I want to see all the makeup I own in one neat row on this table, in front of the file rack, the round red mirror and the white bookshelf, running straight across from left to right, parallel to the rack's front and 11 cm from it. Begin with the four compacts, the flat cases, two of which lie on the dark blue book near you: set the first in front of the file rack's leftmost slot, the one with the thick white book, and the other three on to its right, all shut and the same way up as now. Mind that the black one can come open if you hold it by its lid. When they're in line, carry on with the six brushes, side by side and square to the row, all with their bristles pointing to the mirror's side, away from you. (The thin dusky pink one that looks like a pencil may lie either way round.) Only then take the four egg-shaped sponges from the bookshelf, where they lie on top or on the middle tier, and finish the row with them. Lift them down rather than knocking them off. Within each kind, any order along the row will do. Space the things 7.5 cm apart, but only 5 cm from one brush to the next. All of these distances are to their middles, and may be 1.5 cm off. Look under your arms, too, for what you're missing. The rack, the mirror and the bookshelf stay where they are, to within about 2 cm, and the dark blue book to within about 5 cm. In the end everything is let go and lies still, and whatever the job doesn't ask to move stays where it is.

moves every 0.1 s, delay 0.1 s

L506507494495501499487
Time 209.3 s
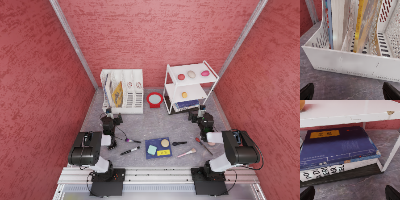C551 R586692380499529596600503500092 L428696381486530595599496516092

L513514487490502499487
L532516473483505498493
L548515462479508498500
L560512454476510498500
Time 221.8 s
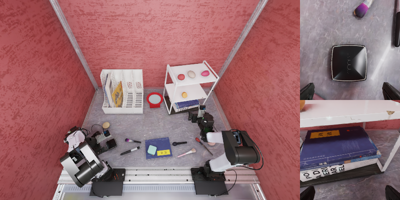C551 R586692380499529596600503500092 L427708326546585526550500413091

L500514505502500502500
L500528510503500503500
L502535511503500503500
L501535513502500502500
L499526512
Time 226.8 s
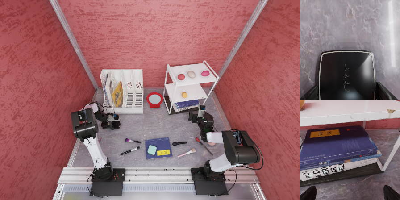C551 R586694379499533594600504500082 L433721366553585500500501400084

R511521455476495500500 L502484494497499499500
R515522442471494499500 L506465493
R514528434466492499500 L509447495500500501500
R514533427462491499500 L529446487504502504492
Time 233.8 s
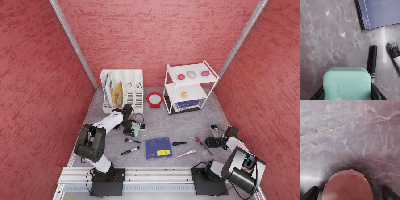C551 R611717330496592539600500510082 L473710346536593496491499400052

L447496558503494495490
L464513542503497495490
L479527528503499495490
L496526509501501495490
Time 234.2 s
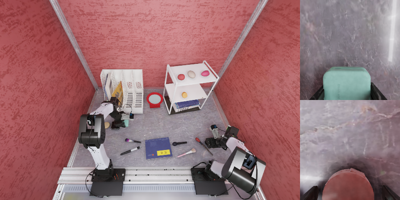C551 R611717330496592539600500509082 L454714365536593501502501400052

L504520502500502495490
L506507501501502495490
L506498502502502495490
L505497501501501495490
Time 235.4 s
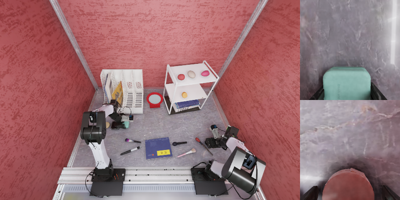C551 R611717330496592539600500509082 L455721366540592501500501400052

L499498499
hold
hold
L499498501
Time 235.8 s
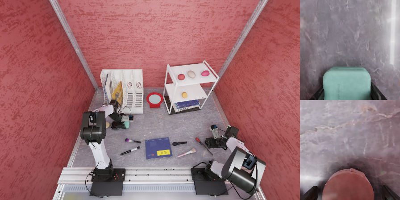C551 R611717330496592539600500509082 L455721365540592500500500400052

L499498502
L499498502
L499498503
L499498503
R500500500500500500460 L499498503501500500514
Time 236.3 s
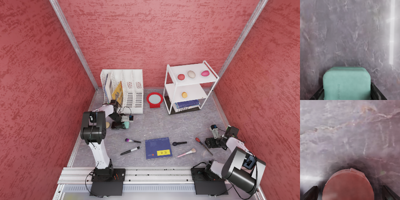C551 R611717330496592539600500509082 L455721365540592500500500400052

R500500500500500500460 L499499502501500500511
R500500500500500500479 L499491498499499500508
R500500500500500500485 L499484494497499501500
R498493496498501501485 L501465486498495502500
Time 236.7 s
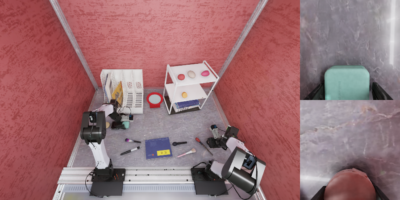C551 R611717330496592539600500509058 L455720365540592499500499400062

R495487492496502503485 L503449478499491504500
R488469496497502502490 L509454454500484508480
R484453503498502501490 L513472431499478511480
R462456515501499500490 L517495408494476513489
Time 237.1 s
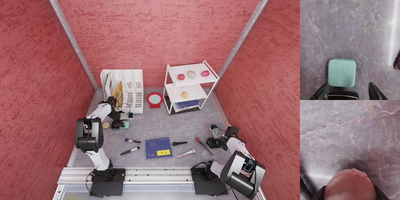C551 R608713329495593537600501510058 L456706358538592506508503400048

R442470521501497500490 L515505408493473514500
R424488520499494502490 L513507421496474513500
R423495521499496502490 L511509428497476512500
R425494526501497501490 L506513449498482510500
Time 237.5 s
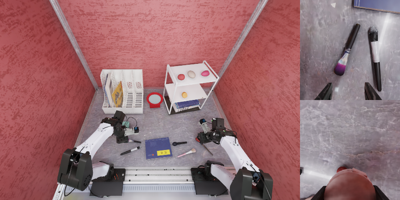C551 R583704334489592536596501529058 L465705325526596507524500403042

R425492532503497501490 L501516467498487508500
R423491535505496501490 L496514487499490506500
R421490536505495501490 L495510497501492505500
R419491535505493502490 L495506502502494503500
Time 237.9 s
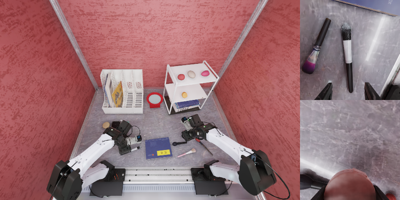C551 R556704339484594531590501543058 L466708316521598505532498405042

R418492535505492502490 L496505503503496502500
R418493533504491501490 L496505503503497502500
R417494531503490501490 L497505503503498502500
R417495530503490500490 L498503503503498502500
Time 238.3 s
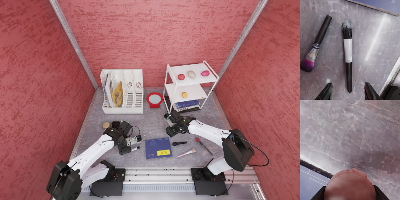C551 R532704346479593529584501555058 L465708316520598505534498406042

R420497527502489499490 L499502503
R422500524500489498490 L500501502
R424502522499488497490
R427503520499488497490
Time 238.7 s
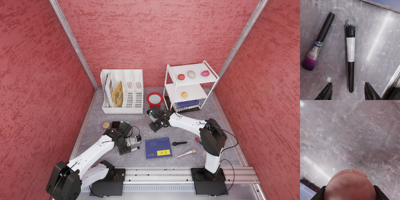C551 R500702355473592528574501567058 L465709317518598508535501406042

R430505517499487497490
R434511516499487498490
R437517517500488499490
R456533513500491499490
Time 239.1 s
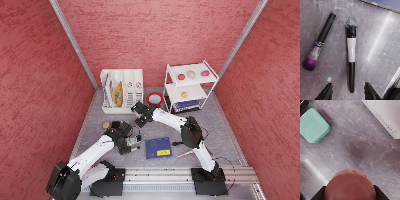C551 R475701363468591527566500576058 L465709317518598508535501406042

R474546508500494499490
R494546501498497497490
R498537502498498498490
R497524503
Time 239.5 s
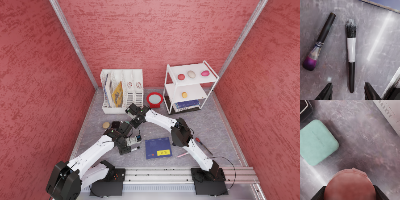C551 R470711363470592524563500578058 L465709317518598508535501406042

R496516503
R496513504
R497513503
R497513503
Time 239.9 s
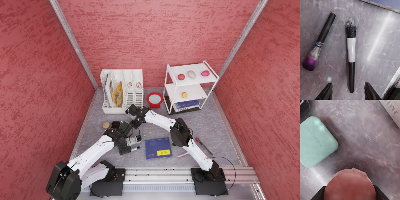C551 R470713364470592524562500578058 L465709317518598508535501406042

R497513503
R498512502
R499508502
R498501502
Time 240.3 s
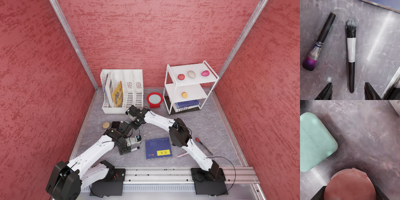C551 R470717363470593523561500579058 L465709317518598508535501406042

R498497502
R499497501
R499498501
R499498501
R499498501
R499498501
R499498500
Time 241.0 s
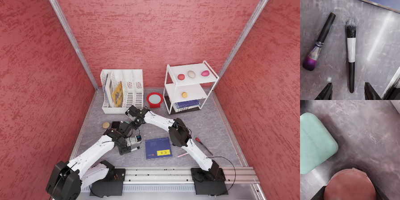C551 R469717364469592523561500579058 L465709317518598508535501406042

hold
hold
hold
R501500500500501500514 L505513503501499499500
R501500500500500500511 L510526506503498497500
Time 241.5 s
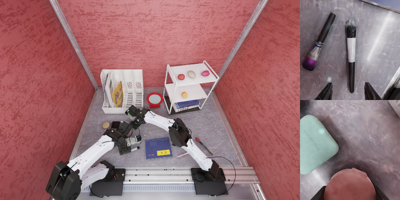C551 R469716364469592523561500579058 L465709317518598508535501406042

R503494498499501499508 L509534504502498498500
R506487496499501497500 L508533505502497498500
R511466496499501498500 L507522507502497498500
R516448497500501499500 L505515506501498499500
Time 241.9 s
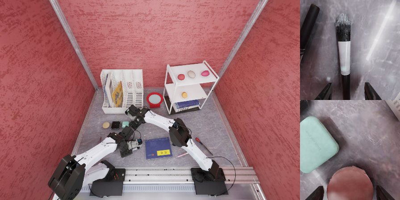C551 R469714364469592523561500579068 L466721315518598506535499406042

R539440495500503500500 L504507506
R558429493502505501500 L503503504
R577426492502507502500 L501501503
R582431495503507503500 L501501502
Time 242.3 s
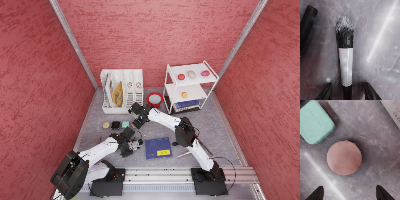C551 R484700360473594522564500577068 L467723316519598507535500406042

R583444493502506502500
R583457488500505500500
R582461485499505499500
R583461481498504498500
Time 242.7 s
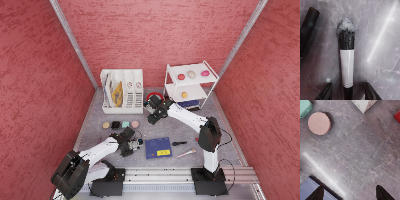C551 R507686360474593526570500571068 L467723316519598508536500407042

R584460479498504498500
R585461477497504498500
R580466478497504498500
R574471479497503498500
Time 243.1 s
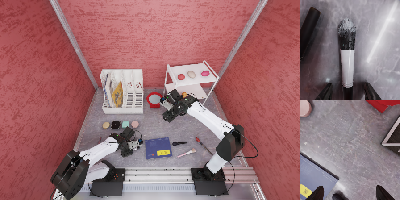C551 R532672358476593529576500565068 L467723316519598508536500407042

R554485481497502499500
R538496482497501499500
R520503483497499499500
R510503486
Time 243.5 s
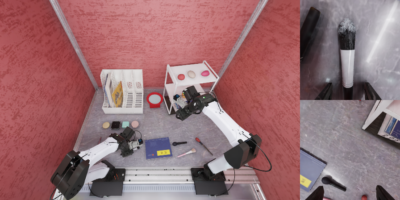C551 R549667356478593530579499561068 L467723316519598508536500407042

R506500489
R505498490
R505498490
R504498491
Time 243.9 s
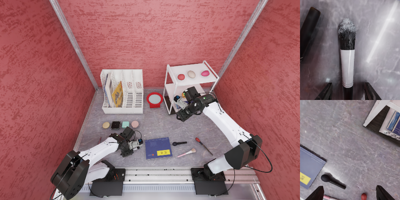C551 R550667355478593529579499562068 L467723316519598508536500407042

R503499494
R501500497
hold
hold
